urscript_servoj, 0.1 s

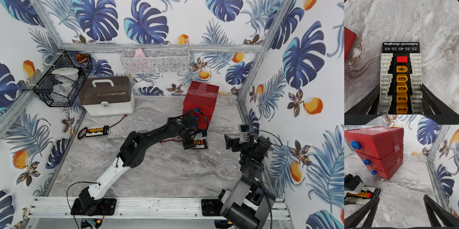R joints -36 66 25 12 -42 -21, 317 -396 151, 91 16 -38, 17 -99 0, 92. L joints -51 151 133 -47 16 32, 342 -192 17, 4 -48 -88, -100 -6 -1, 70. Camera -120 -64 872, 63 0 -78, 0 -100 0
servoj([-0.6304, 1.1581, 0.4349, 0.2062, -0.7306, -0.3618]) # right
rq_move(3) # right
servoj([-0.8854, 2.6426, 2.3207, -0.8167, 0.2802, 0.5594]) # left
rq_move(63) # left

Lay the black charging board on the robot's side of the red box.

rq_move(0) # right
servoj([-0.8925, 2.6572, 2.3411, -0.8052, 0.3032, 0.5702]) # left
rq_move(175) # left
